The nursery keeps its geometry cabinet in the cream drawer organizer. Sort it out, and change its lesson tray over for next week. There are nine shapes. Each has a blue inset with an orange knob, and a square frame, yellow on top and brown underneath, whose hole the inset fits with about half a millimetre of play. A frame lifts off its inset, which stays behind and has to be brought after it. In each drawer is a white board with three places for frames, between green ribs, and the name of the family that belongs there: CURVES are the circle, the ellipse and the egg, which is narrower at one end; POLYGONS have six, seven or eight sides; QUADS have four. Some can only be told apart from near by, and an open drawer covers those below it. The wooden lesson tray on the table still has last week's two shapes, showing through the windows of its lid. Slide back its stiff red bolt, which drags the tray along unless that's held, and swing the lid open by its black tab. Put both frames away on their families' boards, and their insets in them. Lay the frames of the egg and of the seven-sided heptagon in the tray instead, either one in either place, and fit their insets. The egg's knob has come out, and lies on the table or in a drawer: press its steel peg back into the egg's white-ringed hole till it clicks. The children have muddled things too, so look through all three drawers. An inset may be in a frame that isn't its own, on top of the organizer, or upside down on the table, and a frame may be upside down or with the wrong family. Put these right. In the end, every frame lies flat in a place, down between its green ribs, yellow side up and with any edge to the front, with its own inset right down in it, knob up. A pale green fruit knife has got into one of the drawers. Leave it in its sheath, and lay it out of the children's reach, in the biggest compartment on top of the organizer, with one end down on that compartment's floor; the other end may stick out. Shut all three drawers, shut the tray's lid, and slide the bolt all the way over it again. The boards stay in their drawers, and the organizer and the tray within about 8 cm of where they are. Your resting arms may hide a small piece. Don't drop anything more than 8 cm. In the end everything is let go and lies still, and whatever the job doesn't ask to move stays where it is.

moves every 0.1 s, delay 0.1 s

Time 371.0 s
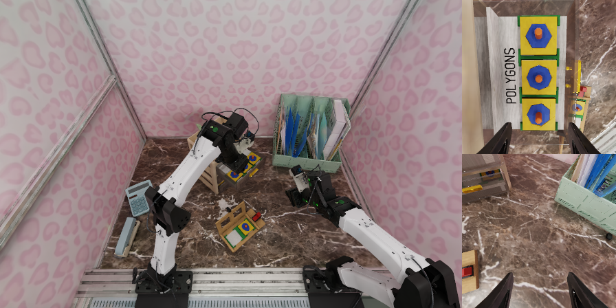C550 R562685357477571567592493539063 L504659367523595522572499430061

L495506501
L496507501
L496507501
L496505501
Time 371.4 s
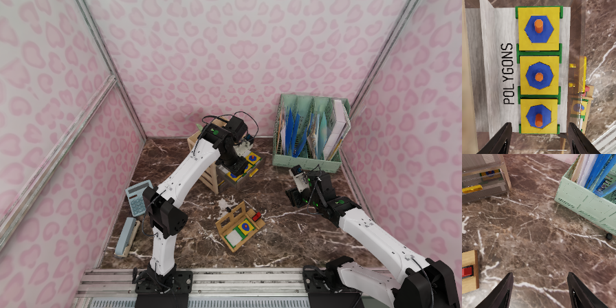C550 R562685357477571567592493539063 L504662367523595522572499430061

L496502501
L496499501
L496499500
L495499499
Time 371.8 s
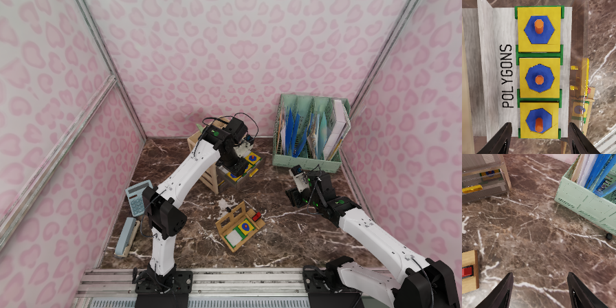C550 R562685357477571567592493539063 L504663368523595523572500430061

L495499499
L495499499
L496500499
L497501499
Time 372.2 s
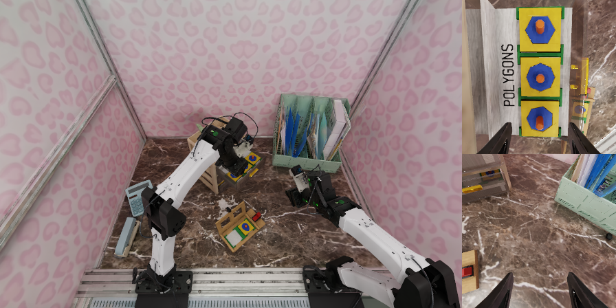C550 R562685357477571567592493539063 L503662368523594524572500430061

L497502499
L498502499
L499501499
hold
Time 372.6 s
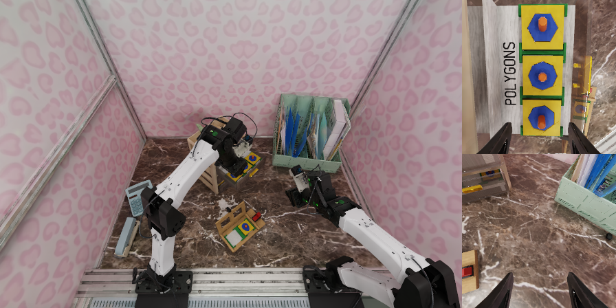C550 R562685357477571567592493539063 L503663368522595524572500431061

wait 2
L500505498
L501511498
L501514498
L504512502
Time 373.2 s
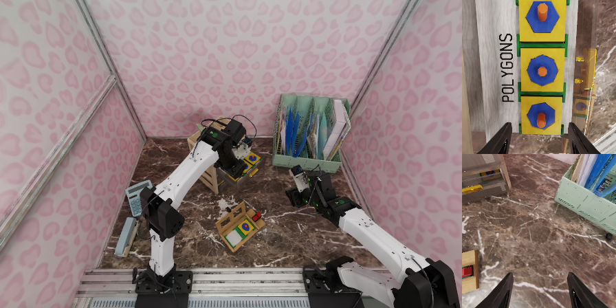C550 R562685357477571567592493539063 L501665366521595521572500431061

L506507505502500497500
L506505506502500497500
L506505505502500497500
L505504504502500498500
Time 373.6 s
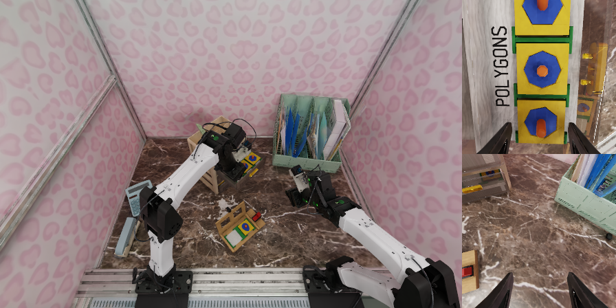C550 R562685357477571567592493539063 L501669366521596521572500431061

L504504503
L504504504
L504503503
L504502503
